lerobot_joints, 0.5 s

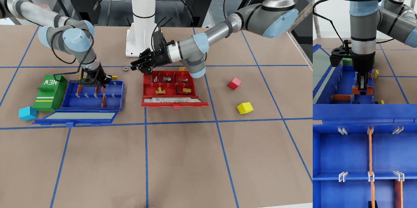R joints 31 -70 106 -85 111 70, 386 -236 60, -1 0 -100, -4 -100 0, 3. L joints -29 -127 -80 -177 -116 -9, 381 -50 217, -1 -91 -42, -100 1 0, 24. Camera 803 7 704, -41 7 -91, 5 100 5
{"right_j1.pos": 31.3, "right_j2.pos": -70.2, "right_j3.pos": 105.8, "right_j4.pos": -85.2, "right_j5.pos": 110.8, "right_j6.pos": 69.6, "right_grip.pos": 4, "left_j1.pos": -29.2, "left_j2.pos": -127.0, "left_j3.pos": -80.3, "left_j4.pos": -176.7, "left_j5.pos": -116.3, "left_j6.pos": -9.5, "left_grip.pos": 28}

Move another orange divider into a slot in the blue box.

{"right_j1.pos": 30.8, "right_j2.pos": -70.5, "right_j3.pos": 105.4, "right_j4.pos": -84.4, "right_j5.pos": 110.6, "right_j6.pos": 70.0, "right_grip.pos": 0, "left_j1.pos": -29.2, "left_j2.pos": -127.0, "left_j3.pos": -80.3, "left_j4.pos": -176.7, "left_j5.pos": -116.3, "left_j6.pos": -9.5, "left_grip.pos": 27}
